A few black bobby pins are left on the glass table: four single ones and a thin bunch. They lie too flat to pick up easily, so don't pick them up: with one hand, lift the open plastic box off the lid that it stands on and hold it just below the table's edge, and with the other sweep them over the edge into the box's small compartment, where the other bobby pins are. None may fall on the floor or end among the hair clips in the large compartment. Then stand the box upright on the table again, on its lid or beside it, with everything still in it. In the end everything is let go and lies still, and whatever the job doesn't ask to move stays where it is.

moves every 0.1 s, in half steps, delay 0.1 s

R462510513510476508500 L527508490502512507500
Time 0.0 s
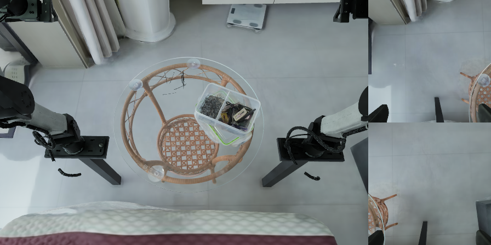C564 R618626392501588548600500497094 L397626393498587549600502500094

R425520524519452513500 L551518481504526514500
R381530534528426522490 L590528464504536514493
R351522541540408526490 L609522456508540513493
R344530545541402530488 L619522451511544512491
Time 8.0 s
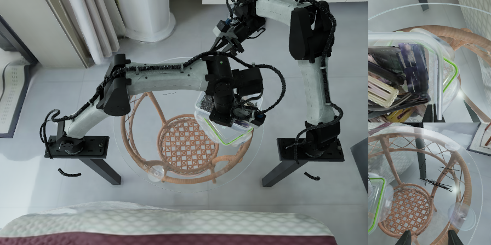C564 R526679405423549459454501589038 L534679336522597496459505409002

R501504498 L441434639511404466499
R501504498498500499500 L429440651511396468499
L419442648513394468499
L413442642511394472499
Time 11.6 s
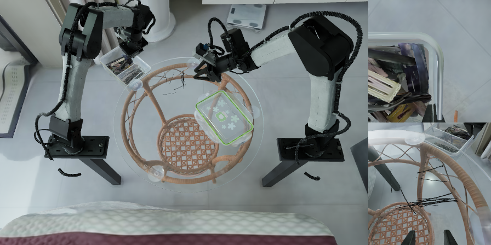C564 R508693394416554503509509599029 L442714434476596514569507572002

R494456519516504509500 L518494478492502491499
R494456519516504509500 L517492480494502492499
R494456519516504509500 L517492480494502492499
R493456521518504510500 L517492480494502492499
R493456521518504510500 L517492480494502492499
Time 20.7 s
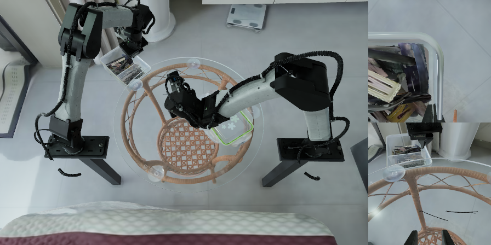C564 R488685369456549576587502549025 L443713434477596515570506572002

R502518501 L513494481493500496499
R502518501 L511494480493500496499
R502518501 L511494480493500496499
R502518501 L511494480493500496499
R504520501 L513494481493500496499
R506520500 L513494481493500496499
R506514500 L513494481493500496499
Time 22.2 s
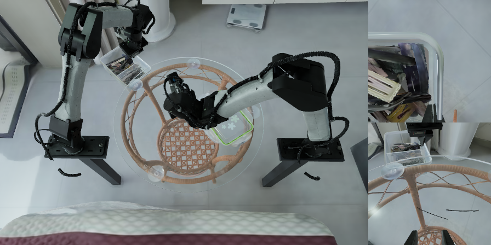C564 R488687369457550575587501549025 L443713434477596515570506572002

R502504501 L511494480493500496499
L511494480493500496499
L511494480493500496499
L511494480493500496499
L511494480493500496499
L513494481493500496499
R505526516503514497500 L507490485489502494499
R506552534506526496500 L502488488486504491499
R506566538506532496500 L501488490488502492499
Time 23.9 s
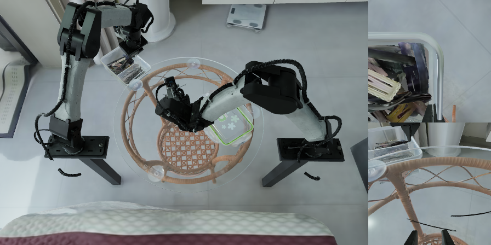C564 R484699376465547581592502539025 L443713434481597513570504571002

R482570523487436481500 L496494492
R466564520487432481500 L496496492497498503499
R451554520490430484500 L494498492
R454574517485438476500 L494500492
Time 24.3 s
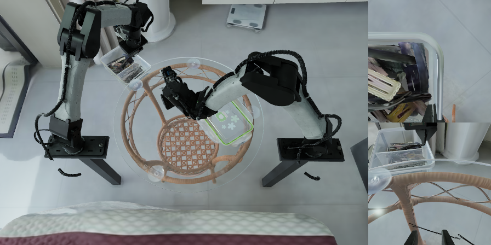C564 R479699385449547572583502556025 L443712434481597513570504571002

R463592515481446468500 L494500492
R466598514482458467500 L494500492
R470604513482468465500 L494500492
R472604510482474467500 L494500492
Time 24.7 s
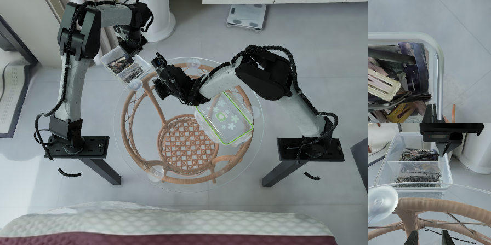C564 R469699395438548562572502570025 L443712434481597513570505571002

R477606507482478467500 L494500492
R487610502482482465500 L494502492
R493612502482486465500 L494500492
R498616499482488465500 L494500492
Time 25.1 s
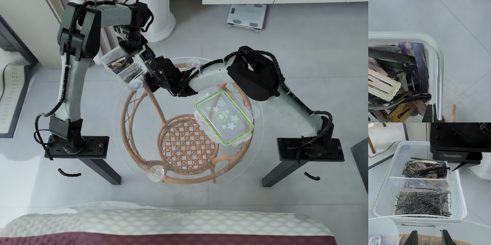C564 R459699401436548560569502573025 L443712434481597513570505571002

R501618498480488464500 L494502492
R503620499480488464500 L494500492
R503624499481488462500 L496500492
R495576503486490472500 L496500492
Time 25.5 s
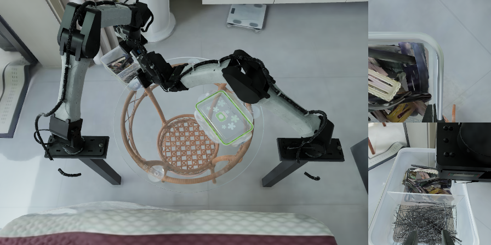C564 R451700406436549559569501573025 L443712434481597513570505571002

R485530506492490480500 L494500492
R504450495497498495500 L494502492
R513370487508506515500 L496502492
R556354466512534521500 L494502492
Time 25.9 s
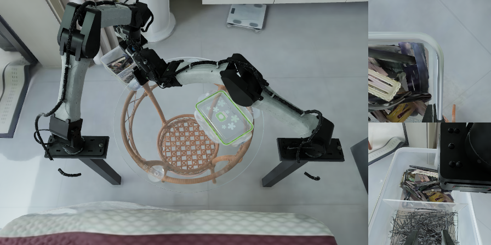C564 R449700408439553558569499573025 L443712434481597513570505571002

R588342451516562527500 L494500492
R611374421520582521500 L494500492
R623416391519588513500 L494502492
R628442380518590510500 L496502492
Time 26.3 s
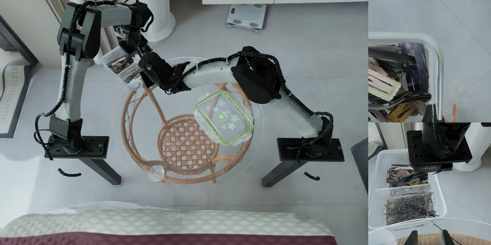C564 R464689399457551574585497552025 L443712434481597513570505571002

R638454383517590506500 L496500492
R626486407511574497500 L496500492
R609510426506556489500 L494502492
R573506452504538495500 L496500492
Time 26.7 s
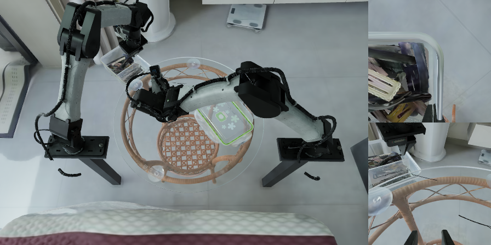C564 R477689378485548586598495519025 L443712434481597513570505571002

R552516469501528496500 L494502492
R533518484501516496500 L496500492
R511510491503506499500 L496500492
R500496494501500503500 L496500492
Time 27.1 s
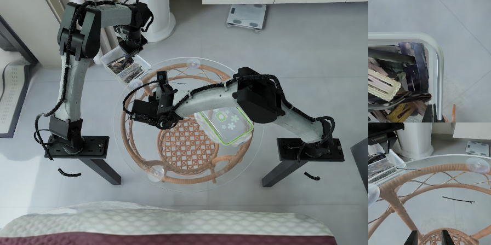C564 R482690374495549587600499506025 L443712434481597513570505571002

R497488495499498502500 L494500494
R497488495 L494500494
R499490496 L494500494
R499490496 L494500494
R497490495 L496500494
R500490494 L496502494
R499490496 L496500494
R499490496 L496500494
R499490496 L496500494
R499490496 L496500494
R500490494 L496500494
R499490496 L496502494
R499490496 L496502494
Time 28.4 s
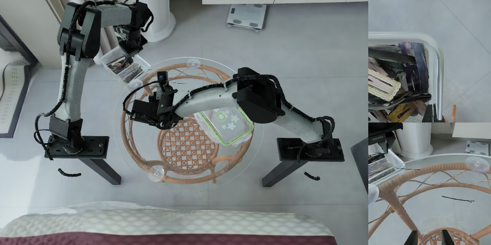C564 R482690374495549587600499506025 L443712434480597512570505571002

R499490496 L497502495
R497490495 L497502495
R499490496 L497502495
R499490496 L497502495
R497490495 L497502495
R497490495 L497502495
R497490495 L497502495
R497490495 L497502495
R506480508499490510500 L491512508496506507499
R512472521496480518500 L484522522492512512499
R525464532498474518500 L508526528490520511499
R517442544501470528500 L529532533492526510499
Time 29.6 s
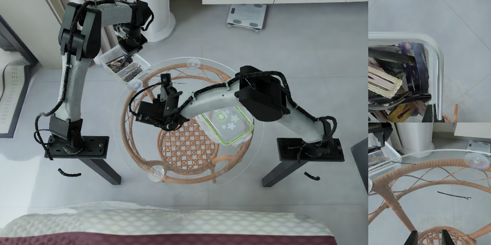C564 R486693374492550586599498511025 L443711434479597509570509571002

R515440545503476524500 L554532533497530503499
R522456537503478516500 L571528534497530495499
R519476519503486505500 L570524532502526494499
R522490505501494496500 L568526525503522492499
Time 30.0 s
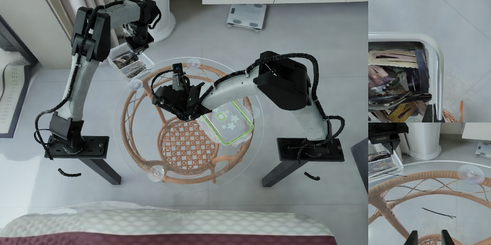C564 R493689381483550585598503519025 L450713438479597508577512563002

R511490499 L558528509504514495499
R507488498 L555530499502506494499
R507488498 L547530499502504494499
R507488498 L545532498502502494499
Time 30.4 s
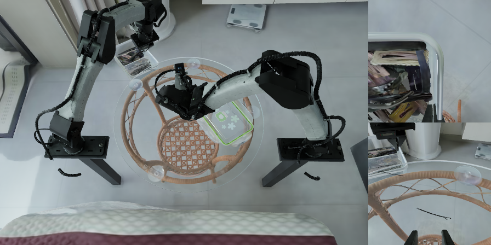C564 R494690381482550585598501520025 L455712441480597511580510559002

R509490499501500498500 L534526505504504495499
R509490499 L527520513508504496499
R509492499 L527520513508504496499
R509492499 L527520513508504496499
R509492499 L527520513508504496499
R509492499 L527520513508504496499
R509492499 L527520513508504496499
R509492499 L527520513508504496499
R507490498 L527520513508504496499
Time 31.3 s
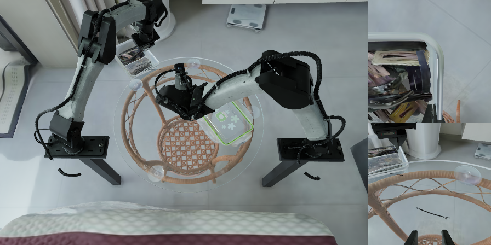C564 R494690381483550585598501520025 L455712441480597512580510559002

R504490499 L527520513508504496499
R502492501 L527520513508504496499
R502496501 L527520513508504496499
L527520513508504496499
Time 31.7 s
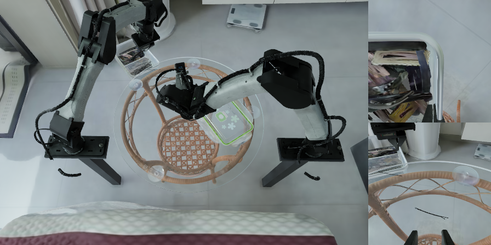C564 R495689381483550585598501520025 L455712441480597512581510558002

L527520513508504496499
L525520513508504496499
L539532517511506493499
L551544523513508492499
L549544523513508492499
L544542519513506494499
L535536514509502492499
L530532512506502494499
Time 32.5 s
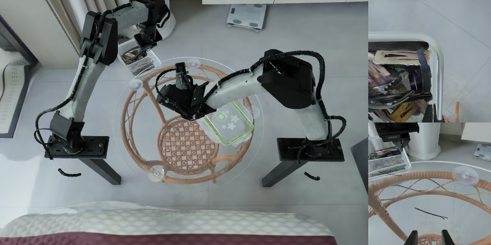C564 R495689381483550585598501520025 L458713443480597515582508556002

L517524506504500495499
L504512499499498497499
L504514499
L506514500
L506514500
L506514500
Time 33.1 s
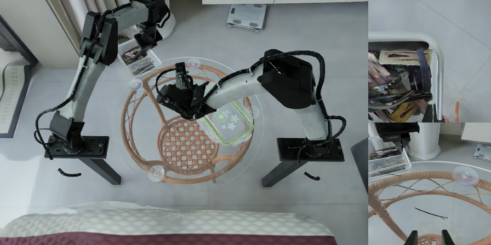C564 R495689381483550585598501520025 L458713443481597516582507556002

L506514500
L506514500
L506514500
L506514500
L506514500
L506514500
L506512500
L506514500
L506512500
R506524513503510497500 L506512500
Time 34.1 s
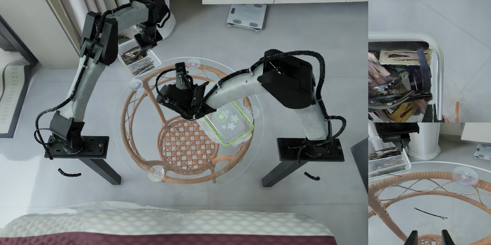C564 R495688381483550585598501520025 L458713443480597515582508556002

R515550526504520495500 L506512500
R513564530504524495500 L506512500
R510582533501524496500 L506512500
R508586521500516500500 L506512500
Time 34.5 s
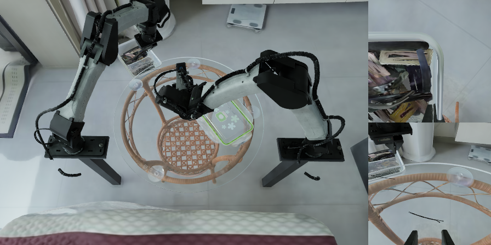C564 R496691383489548587599499513025 L458713443480597515582508556002

R504580514501510504500 L504510499
R491554510496496507500 L504510499
R482538509489486507500 L504510499
R473530525489466507500 L504510499
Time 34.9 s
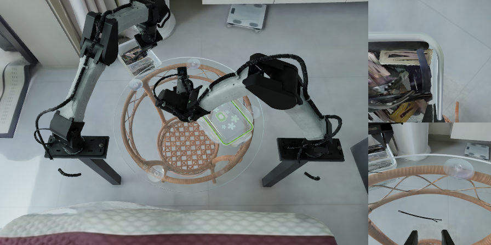C564 R497698385492548587599499510025 L458714443481597515582508556002

R458518539492448510500 L504510499
R457512541493438508500 L504510499
R456514536494434504500 L504510499
R456516523493432502500 L504510499
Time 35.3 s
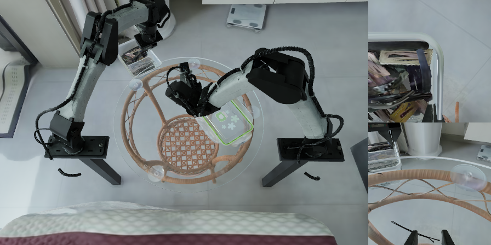C564 R498699391477549584597500526025 L458714443481597515582508556002

R456518511494430500500 L504510499
R459520503494428500500 L504510499
R461522498494428500500 L504510499
R468552489489428494500 L504510499
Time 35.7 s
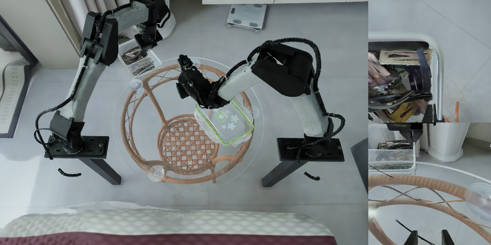C564 R496699396457550576587499550025 L458714443481597515582508557002

R473580480485428489500 L504510499
R464568482485428493500 L504510499
R455558483487426496500 L504510499
R461572477482426492500 L504510499
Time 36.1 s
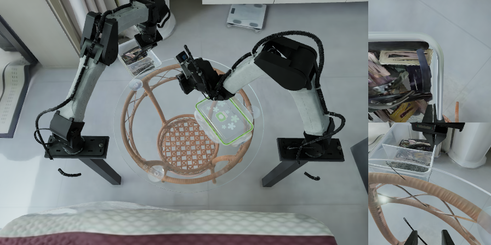C564 R493699399440551562571499570025 L458714443481597515582508557002

R468586470477428486500 L504510499
R467588466475428485500 L504510499
R466590461475428485500 L504510499
R453596465476442484500 L504510499
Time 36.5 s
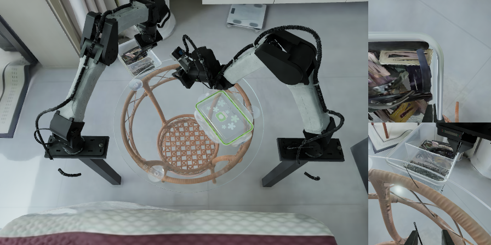C564 R488699402426552543550500586025 L458714443481597515582508557002

R442600470477458482500 L504510499
R451600496481502481500 L504510499
R470598520485540480500 L504510499
R473606510484540478500 L504510499
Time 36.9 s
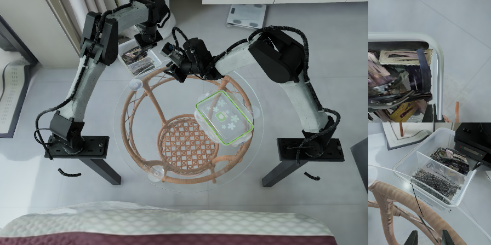C564 R478699407423552536542499591025 L458714443481597515582508557002

R470612503482528477500 L504510499
R470616501480512479500 L504510499
R471620499477504480500 L504510499
R471622499476500477500 L504510499
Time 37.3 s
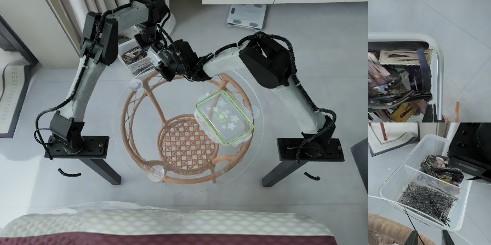C564 R470699411429552546554498584025 L458714443481597515582508557002

R470626496476498477500 L504510499
R463580498482496485500 L504510499
R460536501489496494500 L504510499
R492468491493496502500 L504510499
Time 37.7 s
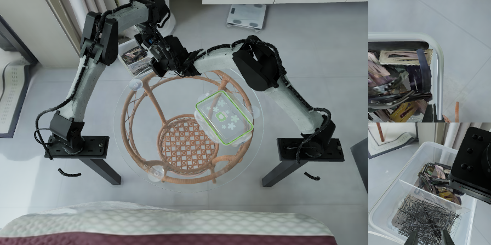C564 R462699415430554547555498584025 L458714443481597515582508557002

R518402485499498510500 L504510499
R547370467510494522500 L504510499
R558340458523492533500 L504510499
R542372451520486536500 L504510499
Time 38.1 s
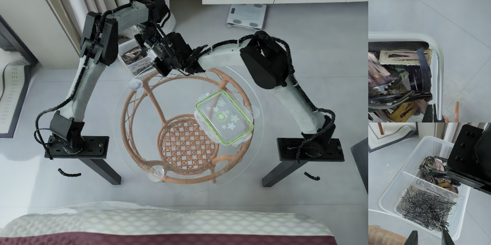C564 R470693411432558545555498584025 L458714443481597515582508557002

R522416453513482532500 L504510499
R501460466505482523500 L504510499
R489488475499484515500 L504510499
R478498489496488511500 L504510499
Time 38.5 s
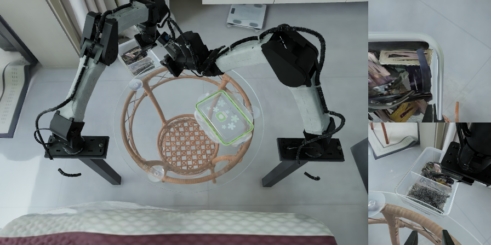C564 R478685404429552547554498584025 L458714443481597515582508557002

R475504494497492509500 L504510499
R475502494497492509500 L504510499
R475502494497492509500 L504510499
R476502496497492509500 L504510499
R476502496497492509500 L504510499
R476502496497492509500 L504510499
R475502494497492509500 L504510499
R475502494497492509500 L504510499
R476502496497492509500 L504510499
R476502496497492509500 L504510499
R476502496497492509500 L504510499
R476502496497492509500 L504510499
R476502496497492509500 L504510499
R476502496497492509500 L504510499
R498514499499530508514 L504510499
R523528506500568506514 L504510499
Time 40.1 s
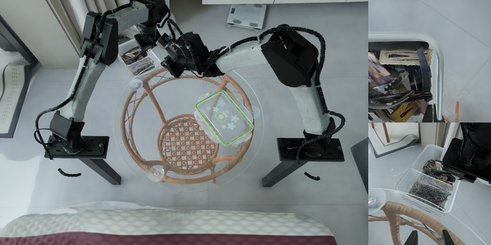C564 R479685404429552547554498584027 L458714443481597515582508557002

R547522505504596499524 L504510499
R569520502507610492516 L504510499
R586520501506610487524 L504510499
R594514504509608484517 L504510499
